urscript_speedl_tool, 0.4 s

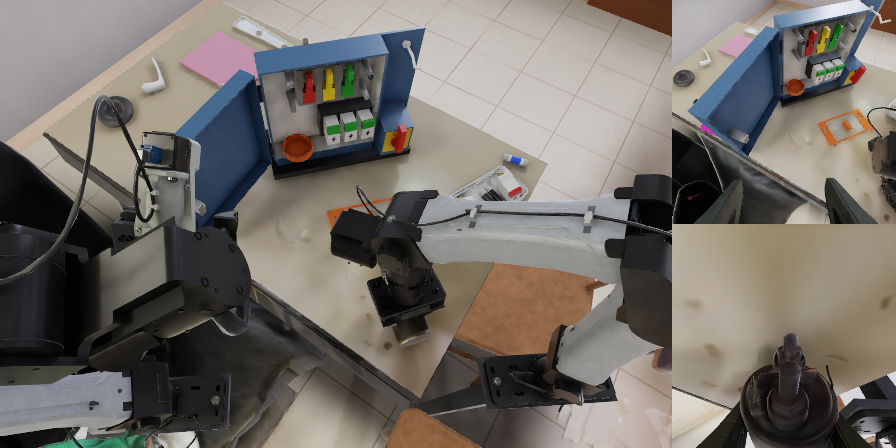R 127 651 176, 15 97 -19, 95 -9 30, 50. L -135 390 212, 9 57 82, 99 -1 -11, 60. Camera 693, 2 88 47, 100 -2 0

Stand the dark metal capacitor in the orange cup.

speedl(in_tool([0.087, -0.035, -0.056, 0.01, 0.67, 0.03]), a=5) # right
rq_move(150) # right
speedl(in_tool([0.000, 0.000, 0.000, 0.00, 0.00, 0.00]), a=5) # left
rq_move(90) # left
